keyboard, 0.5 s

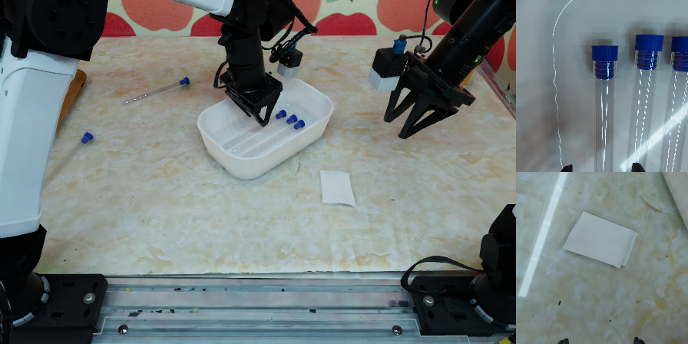R 217 359 433, -44 88 -14, -30 0 95, 38. L -1 439 551, 13 98 15, 66 3 -75, 35. Camera 483, 0 74 68, 100 0 0

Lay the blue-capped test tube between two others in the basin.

L> a42 r23 w26 e1 z15
